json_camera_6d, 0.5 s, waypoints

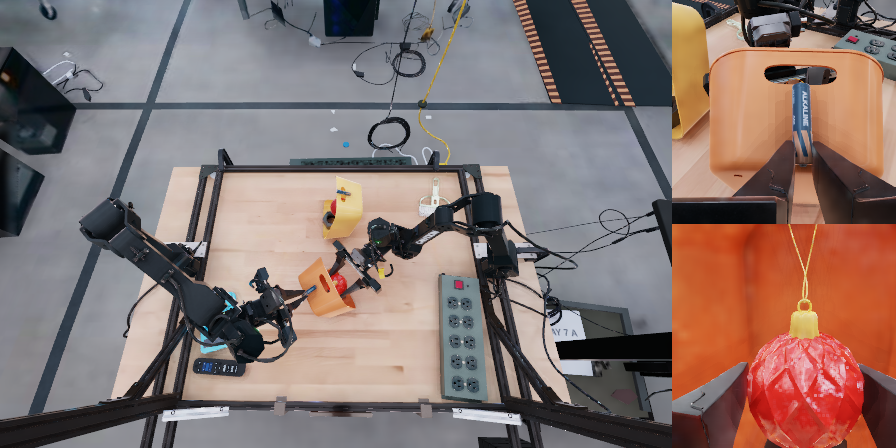R 3 167 837, -75 65 -11, -64 -66 39, 57. L -82 173 733, 79 -20 57, 47 80 -37, 9. Camera 924, -1 -41 -91
{"right": {"position": [0.003, 0.167, 0.837], "rotation": [-0.182, -0.361, -0.915, -0.638, -0.664, 0.389], "gripper": 0.057}, "left": {"position": [-0.082, 0.173, 0.733], "rotation": [0.383, -0.566, -0.730, 0.474, 0.799, -0.371], "gripper": 0.009}}

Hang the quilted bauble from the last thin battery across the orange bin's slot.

{"right": {"position": [-0.003, 0.166, 0.822], "rotation": [-0.177, -0.375, -0.910, -0.551, -0.728, 0.408], "gripper": 0.016}, "left": {"position": [-0.082, 0.173, 0.733], "rotation": [0.382, -0.567, -0.730, 0.475, 0.798, -0.370], "gripper": 0.000}}
